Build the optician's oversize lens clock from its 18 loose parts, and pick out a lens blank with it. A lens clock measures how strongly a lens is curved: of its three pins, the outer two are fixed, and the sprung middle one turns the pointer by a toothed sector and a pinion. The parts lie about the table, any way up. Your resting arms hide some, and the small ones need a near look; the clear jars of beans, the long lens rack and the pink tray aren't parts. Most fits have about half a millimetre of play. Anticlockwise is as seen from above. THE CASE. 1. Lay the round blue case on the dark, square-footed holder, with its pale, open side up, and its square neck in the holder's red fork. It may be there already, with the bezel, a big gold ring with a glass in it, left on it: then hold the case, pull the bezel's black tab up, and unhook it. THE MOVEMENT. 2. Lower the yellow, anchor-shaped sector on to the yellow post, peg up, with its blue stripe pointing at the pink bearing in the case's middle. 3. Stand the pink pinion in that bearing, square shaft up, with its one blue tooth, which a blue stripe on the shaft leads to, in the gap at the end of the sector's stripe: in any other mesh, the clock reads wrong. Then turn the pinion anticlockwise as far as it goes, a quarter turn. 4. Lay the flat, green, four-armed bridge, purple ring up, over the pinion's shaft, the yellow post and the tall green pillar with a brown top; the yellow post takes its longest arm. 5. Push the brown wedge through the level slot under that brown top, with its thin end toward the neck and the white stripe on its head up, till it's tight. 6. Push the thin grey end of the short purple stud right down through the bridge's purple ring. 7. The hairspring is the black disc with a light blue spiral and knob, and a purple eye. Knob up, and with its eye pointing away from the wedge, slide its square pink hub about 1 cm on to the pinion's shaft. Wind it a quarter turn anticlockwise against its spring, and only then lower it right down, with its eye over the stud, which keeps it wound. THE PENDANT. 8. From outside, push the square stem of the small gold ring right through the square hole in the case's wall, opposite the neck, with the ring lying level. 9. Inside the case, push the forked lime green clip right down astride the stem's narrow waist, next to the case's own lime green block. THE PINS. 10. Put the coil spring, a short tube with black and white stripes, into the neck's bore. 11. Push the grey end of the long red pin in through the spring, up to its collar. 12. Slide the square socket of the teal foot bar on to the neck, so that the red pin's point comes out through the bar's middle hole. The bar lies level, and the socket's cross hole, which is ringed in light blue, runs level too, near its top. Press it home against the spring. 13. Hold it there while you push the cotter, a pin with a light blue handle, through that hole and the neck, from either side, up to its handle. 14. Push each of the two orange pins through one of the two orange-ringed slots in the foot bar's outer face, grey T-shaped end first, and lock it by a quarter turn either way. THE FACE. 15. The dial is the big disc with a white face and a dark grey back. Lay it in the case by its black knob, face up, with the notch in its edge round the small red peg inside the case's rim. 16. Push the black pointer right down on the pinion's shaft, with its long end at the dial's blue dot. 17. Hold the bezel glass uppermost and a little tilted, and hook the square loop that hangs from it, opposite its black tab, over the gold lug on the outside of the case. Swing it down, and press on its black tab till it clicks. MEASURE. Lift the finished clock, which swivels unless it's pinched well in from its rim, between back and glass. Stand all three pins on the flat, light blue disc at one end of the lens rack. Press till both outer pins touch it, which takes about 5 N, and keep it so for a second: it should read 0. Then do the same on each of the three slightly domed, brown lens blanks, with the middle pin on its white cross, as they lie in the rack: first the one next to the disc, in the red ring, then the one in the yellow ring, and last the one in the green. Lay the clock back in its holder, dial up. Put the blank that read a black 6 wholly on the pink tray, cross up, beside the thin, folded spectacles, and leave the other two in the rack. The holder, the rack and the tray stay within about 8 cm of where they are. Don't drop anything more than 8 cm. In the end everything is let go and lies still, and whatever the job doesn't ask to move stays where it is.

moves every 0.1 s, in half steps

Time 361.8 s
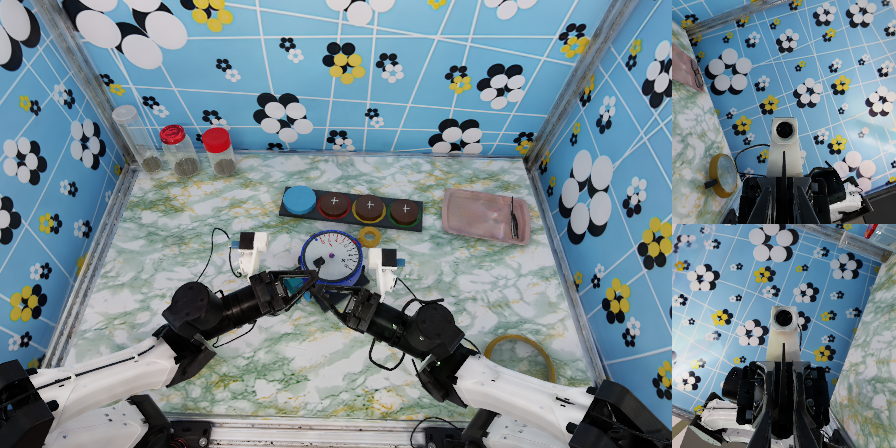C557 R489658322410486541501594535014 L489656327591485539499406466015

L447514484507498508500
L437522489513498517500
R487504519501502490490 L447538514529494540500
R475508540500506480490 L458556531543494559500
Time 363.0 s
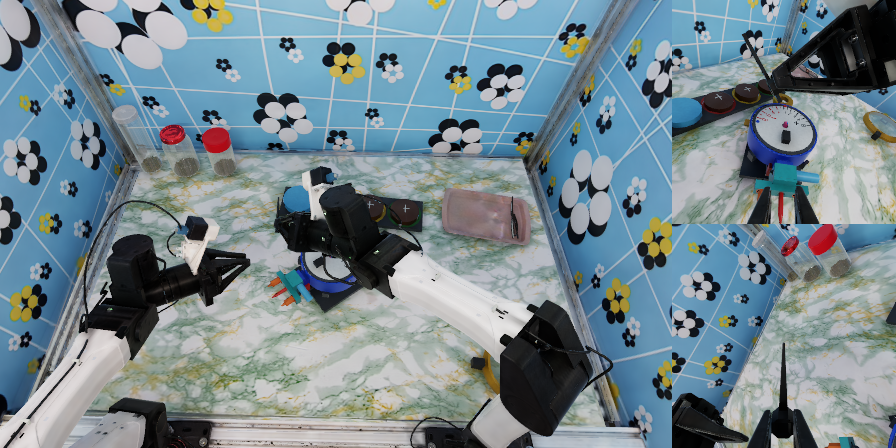C557 R471662357424541551563566541014 L456669341582526551557471423015

R580634528476472373490 L461506459543536543500
R599628507472466376490 L473498460534534531500
R617616481465458380490 L491496465521526516500
R628604462457452387490 L502494472513520507500
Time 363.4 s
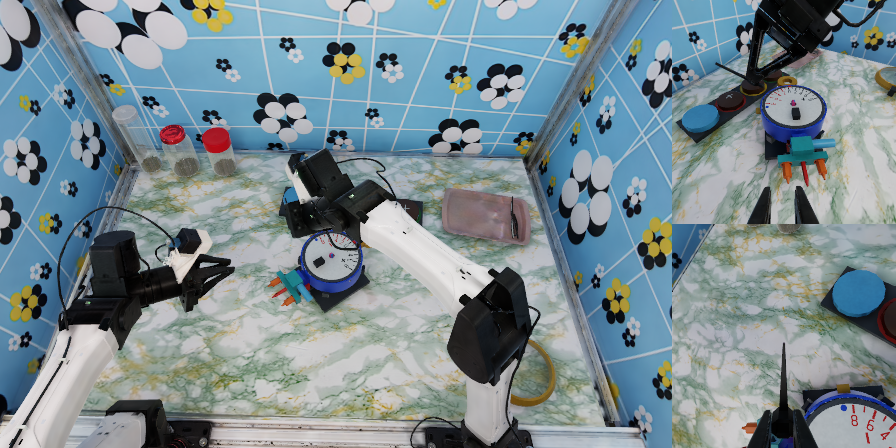C557 R476672367451576542583528548014 L449670338581534547551497414015

R626594448454454401490 L506494479506514502500
R624586438453456415490 L507490485502510500500
R602584438461468437490 L505488488502508498500
R578576448469480456490 L505486490502506496500
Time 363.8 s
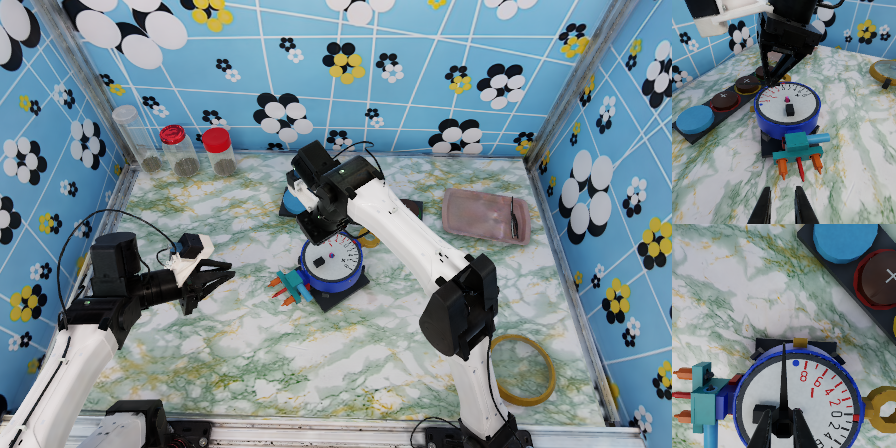C557 R489682363479595522577503564014 L450671336583535544547500412015

R555558462476490472490 L503488492502506496500
R542542473481496481490 L502490496
R533530479485498485490 L500494498
R531530482485500487490
